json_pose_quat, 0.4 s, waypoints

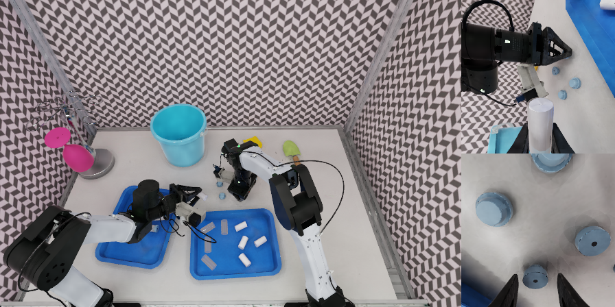R 387 -95 22, 0 0 -100, 87 -50 0, 41. L 338 55 119, 56 -77 -31, -33 14 -93, 22. Camera -124 -63 881, 64 1 -77, 0 -100 -1
{"right": {"position": [0.387, -0.095, 0.022], "rotation": [0.003, 0.866, 0.499, 0.000], "gripper": 0.041}, "left": {"position": [0.338, 0.055, 0.119], "rotation": [0.129, -0.324, 0.742, -0.572], "gripper": 0.022}}

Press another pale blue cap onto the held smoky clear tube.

{"right": {"position": [0.384, -0.095, 0.015], "rotation": [-0.002, 0.866, 0.499, -0.002]}, "left": {"gripper": 0.017}}
